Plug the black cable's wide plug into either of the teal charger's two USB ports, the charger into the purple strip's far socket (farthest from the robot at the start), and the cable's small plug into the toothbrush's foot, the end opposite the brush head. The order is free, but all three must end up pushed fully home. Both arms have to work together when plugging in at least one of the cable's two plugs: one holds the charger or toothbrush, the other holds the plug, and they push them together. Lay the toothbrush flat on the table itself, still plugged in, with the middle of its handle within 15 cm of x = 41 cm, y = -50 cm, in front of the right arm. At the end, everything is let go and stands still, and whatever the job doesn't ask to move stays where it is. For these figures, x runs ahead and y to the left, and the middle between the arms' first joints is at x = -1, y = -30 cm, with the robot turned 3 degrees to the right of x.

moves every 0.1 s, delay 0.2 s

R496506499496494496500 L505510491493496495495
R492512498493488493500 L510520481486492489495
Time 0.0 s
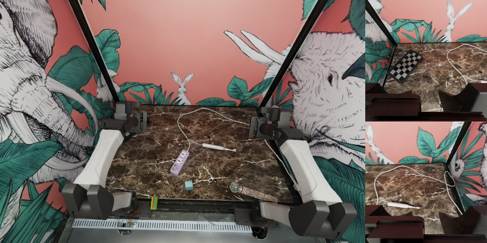C550 R594656362507565576599502490073 L444662375502568573600503495074

R480523500487478489495 L517535470475486484486
R468534502480469486495 L523548462466482480491
R459543505477463485492 L528558460460479481481
R457546504476461485500 L530560459458477482495
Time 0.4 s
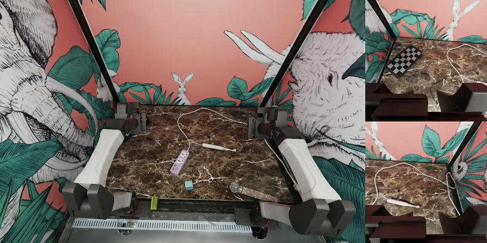C550 R591657362503568574600495501068 L446666372502574567600494503057

R458545502477460485491 L530559460459475485479
R458542501478459486500 L530556461460473488495
R459541501479458487492 L528556462462473493489
R459541500478458488500 L527557461462475496507
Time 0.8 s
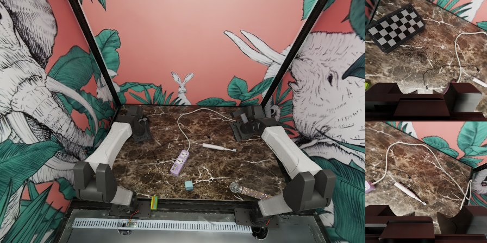C550 R578670366488582555590486540058 L455682362505593537595484527032

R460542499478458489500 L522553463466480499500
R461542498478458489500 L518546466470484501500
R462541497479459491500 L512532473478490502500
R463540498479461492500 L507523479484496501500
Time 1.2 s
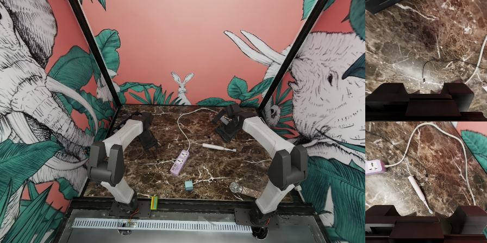C550 R565681369480593532565487575051 L463697354503600506587494550030

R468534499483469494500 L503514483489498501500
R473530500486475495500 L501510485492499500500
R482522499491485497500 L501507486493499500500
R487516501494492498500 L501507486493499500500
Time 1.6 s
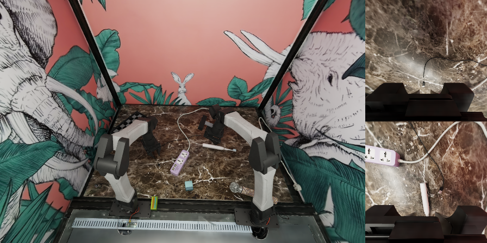C550 R553691373480597511534497594051 L465703351502600495584501554030

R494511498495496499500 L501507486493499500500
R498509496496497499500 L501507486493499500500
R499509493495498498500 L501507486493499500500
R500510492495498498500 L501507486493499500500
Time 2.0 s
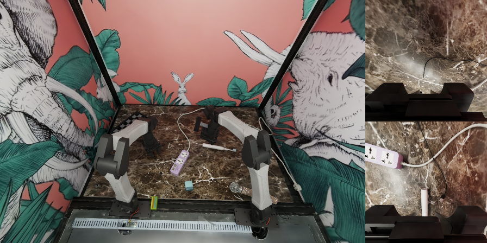C550 R549693376480598507526498597051 L465703351502600495584501554030

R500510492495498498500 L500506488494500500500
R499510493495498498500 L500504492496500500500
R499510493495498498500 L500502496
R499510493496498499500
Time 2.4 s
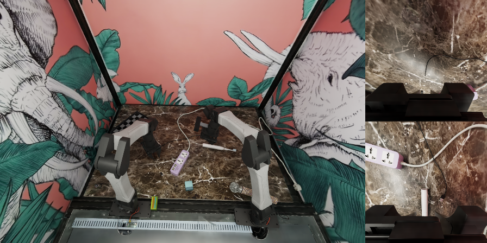C550 R549693375480598507526499597051 L466704348502600491584504554030

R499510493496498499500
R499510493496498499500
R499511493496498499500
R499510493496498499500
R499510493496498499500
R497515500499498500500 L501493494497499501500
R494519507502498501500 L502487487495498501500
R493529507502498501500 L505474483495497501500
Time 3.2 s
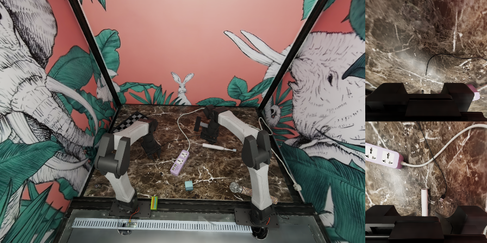C550 R549693376480598507526499597051 L466704347502599489584504554030

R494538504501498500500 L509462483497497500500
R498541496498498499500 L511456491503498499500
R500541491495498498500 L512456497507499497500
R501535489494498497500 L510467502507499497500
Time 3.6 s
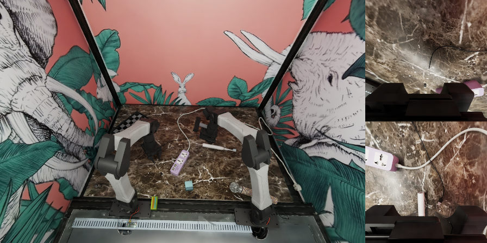C550 R548698378478597511526495597051 L467700342501599483583509555030

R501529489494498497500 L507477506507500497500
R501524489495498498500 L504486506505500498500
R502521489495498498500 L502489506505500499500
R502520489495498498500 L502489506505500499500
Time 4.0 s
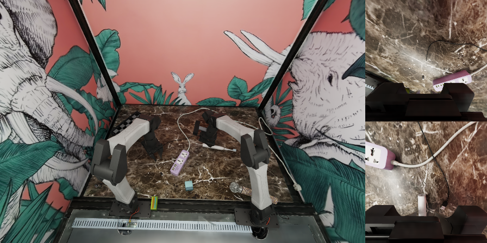C550 R548704377478597509525496597051 L470692341502599487583505555030

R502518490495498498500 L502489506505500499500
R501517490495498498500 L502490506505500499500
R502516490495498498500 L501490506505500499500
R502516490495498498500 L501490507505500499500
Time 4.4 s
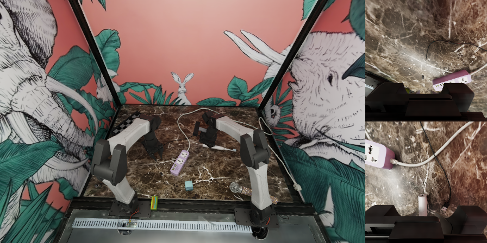C550 R548705377479597509525496597051 L471692341502599487583505555030

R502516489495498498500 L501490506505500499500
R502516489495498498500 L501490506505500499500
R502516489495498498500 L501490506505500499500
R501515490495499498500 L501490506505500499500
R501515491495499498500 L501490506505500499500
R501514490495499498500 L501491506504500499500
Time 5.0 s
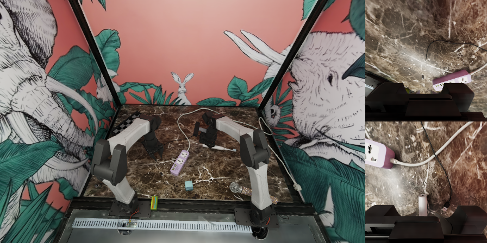C550 R548705377479597509525497597051 L471691341502599487583505555030

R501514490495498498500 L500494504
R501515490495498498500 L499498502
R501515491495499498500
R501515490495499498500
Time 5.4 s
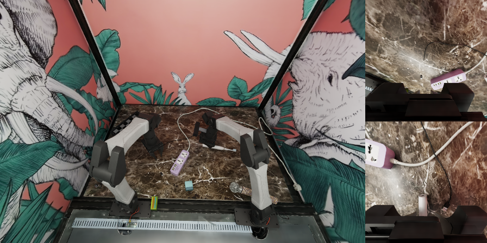C550 R548705377479597509525497597051 L471689343504600491583502555030

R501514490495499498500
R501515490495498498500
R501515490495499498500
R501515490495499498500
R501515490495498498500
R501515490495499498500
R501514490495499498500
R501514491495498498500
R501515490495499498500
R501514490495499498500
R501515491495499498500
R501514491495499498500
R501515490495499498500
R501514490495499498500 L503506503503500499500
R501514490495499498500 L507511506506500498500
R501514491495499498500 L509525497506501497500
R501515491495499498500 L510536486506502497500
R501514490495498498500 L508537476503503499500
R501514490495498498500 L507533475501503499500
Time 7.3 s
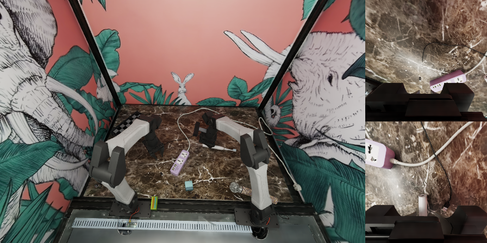C550 R548705377479597509525497597051 L472693342504600494584500554030

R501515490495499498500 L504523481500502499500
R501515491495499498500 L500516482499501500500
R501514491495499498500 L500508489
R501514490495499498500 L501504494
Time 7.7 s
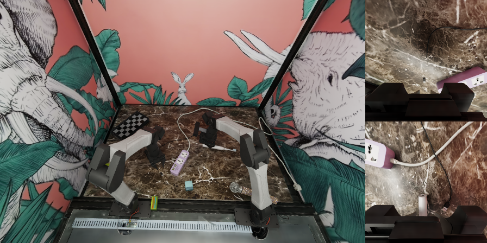C550 R548705377479597509525497597051 L473703333502599490587503550030

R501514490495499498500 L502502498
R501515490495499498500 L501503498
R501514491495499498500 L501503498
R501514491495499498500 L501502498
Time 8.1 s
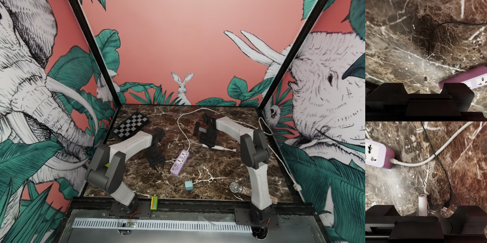C550 R548705377479597509525497597051 L473704331502599490587503549030

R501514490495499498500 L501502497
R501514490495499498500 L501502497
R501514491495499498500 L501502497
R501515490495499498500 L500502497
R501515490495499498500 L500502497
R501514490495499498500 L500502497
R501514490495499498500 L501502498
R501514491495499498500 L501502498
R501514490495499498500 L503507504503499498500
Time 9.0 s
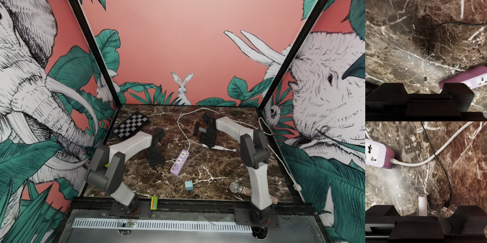C550 R548705377479597509525497597051 L473704331502600490587503550030

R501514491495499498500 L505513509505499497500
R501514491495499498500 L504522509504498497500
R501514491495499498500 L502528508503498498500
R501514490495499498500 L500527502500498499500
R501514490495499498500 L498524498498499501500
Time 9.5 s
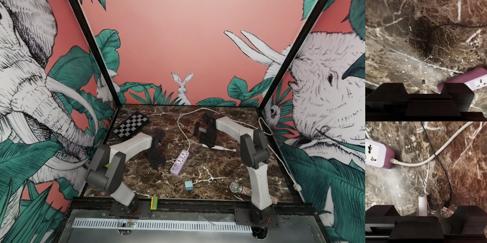C550 R548705377479597509525497597051 L473707333504600494587499550030

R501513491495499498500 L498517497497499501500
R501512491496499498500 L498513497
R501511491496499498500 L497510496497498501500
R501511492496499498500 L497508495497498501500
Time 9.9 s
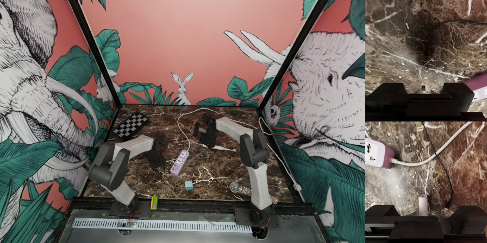C550 R548706376479597508525497597051 L473712333504600493587500550030

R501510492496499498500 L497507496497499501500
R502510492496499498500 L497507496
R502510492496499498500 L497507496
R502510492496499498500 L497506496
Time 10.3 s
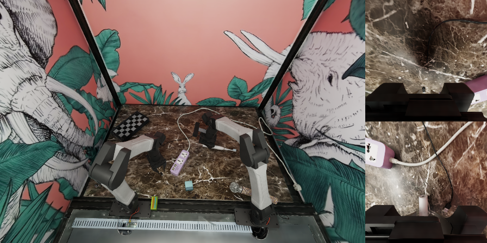C550 R548707376479597508525497597051 L473713332503600493587501550030

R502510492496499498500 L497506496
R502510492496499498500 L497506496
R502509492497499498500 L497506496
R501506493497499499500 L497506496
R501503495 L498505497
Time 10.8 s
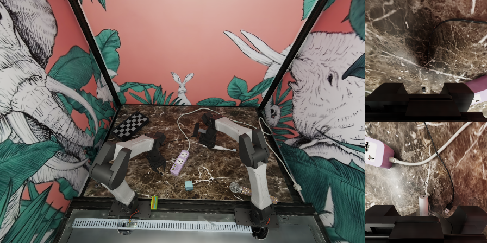C550 R548708376480598507525499597051 L473713332503600492587501550030

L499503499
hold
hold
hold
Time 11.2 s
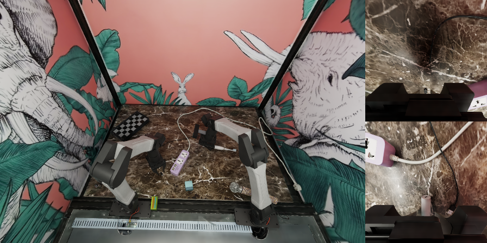C550 R548709375480598505524500597051 L472715331502600490586503550030

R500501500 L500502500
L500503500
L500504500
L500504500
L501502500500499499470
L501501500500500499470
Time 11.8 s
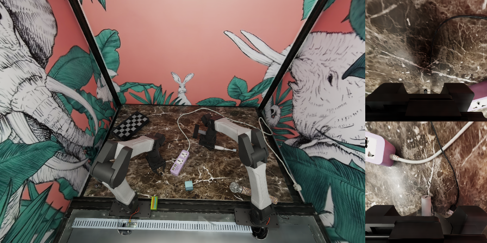C550 R548709374481598504524500597051 L472716331502600490586503550030

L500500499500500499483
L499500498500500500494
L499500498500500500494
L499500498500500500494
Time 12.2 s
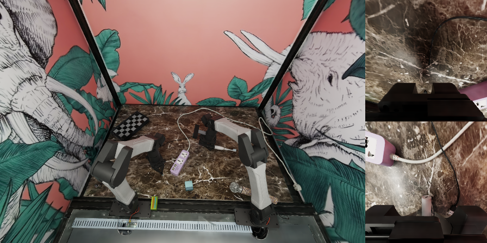C550 R548709374481598504524501597051 L473716332503600491586502551006

R500499502 L499500498
L499501498
R500499501501500500460 L499500498
R500498502501500500460 L499500498
R500498502501500500462 L499500498
R500498502501500500480 L499500498
R500498502501500500480 L499501498
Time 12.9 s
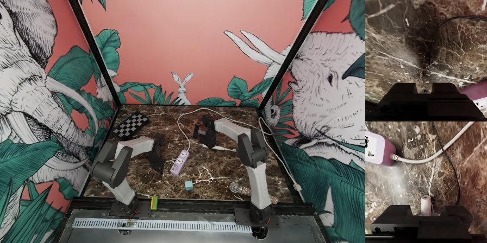C550 R548709374480598504524501597021 L473716332504600491586501551006

R500498502501500500480 L499500498
R503493496498500499490 L496494491496500502494
R505489490496500498490 L493488484493500504494
R501475488495503500490 L496474485493500502494
